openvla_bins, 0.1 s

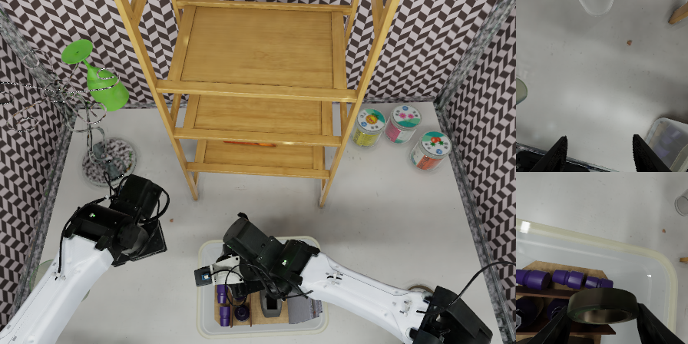R -62 212 822, -53 28 80, -21 -96 20, 62. L -244 157 801, -10 29 95, 94 -28 18, 60. Camera 941, -1 -47 -88

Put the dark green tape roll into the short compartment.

127 129 129 129 127 128 159 128 128 128 128 128 128 162
